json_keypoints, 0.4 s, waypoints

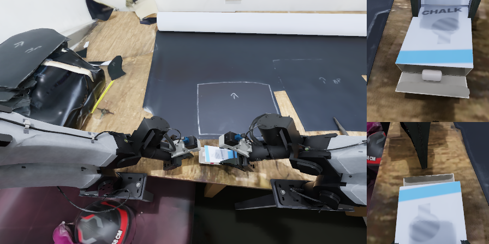R 101 -49 44, 5 81 -59, 100 -8 -2, 47. L 100 59 26, 8 -77 -63, -100 -10 0, 0. Camera -71 48 532, 52 7 -85, 5 -100 -5
{"right": {"points": [94.9, -145.5, 114.6, 67.8, -46.1, 44.4, 135.0, -51.4, 43.4]}, "left": {"points": [90.4, 151.5, 101.7, 89.8, 57.8, 26.2, 109.7, 59.7, 26.2]}}

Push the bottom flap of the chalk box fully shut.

{"right": {"points": [94.7, -144.6, 114.8, 69.8, -45.2, 45.1, 131.7, -49.7, 44.2]}, "left": {"points": [90.7, 151.1, 102.3, 89.4, 56.9, 27.2, 109.8, 58.7, 27.3]}}
